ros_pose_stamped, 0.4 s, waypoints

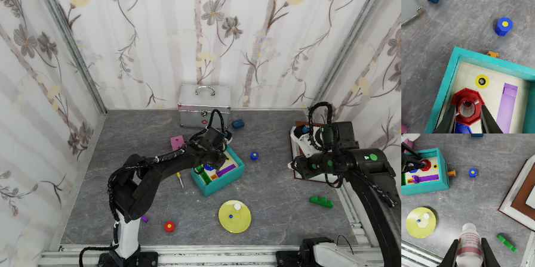R 241 -259 264, 49 19 -85, 36 -93 0, 28. L 373 -22 96, 42 -40 -81, -69 -72 0, 31. Camera -127 59 881, 63 -1 -78, -1 -100 0
right_pose: {position: {x: 0.2412, y: -0.2592, z: 0.2637}, orientation: {x: -0.946, y: -0.175, z: -0.267, w: 0.049}}
right_gripper: {position: 0.0282}
left_pose: {position: {x: 0.3734, y: -0.0220, z: 0.0959}, orientation: {x: 0.884, y: -0.354, z: 0.285, w: 0.113}}
left_gripper: {position: 0.0306}

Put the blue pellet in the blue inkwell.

right_pose: {position: {x: 0.2411, y: -0.2594, z: 0.2640}, orientation: {x: -0.946, y: -0.175, z: -0.267, w: 0.049}}
right_gripper: {position: 0.0000}
left_pose: {position: {x: 0.3403, y: -0.0063, z: 0.1494}, orientation: {x: 0.871, y: -0.386, z: 0.282, w: 0.116}}
left_gripper: {position: 0.0303}
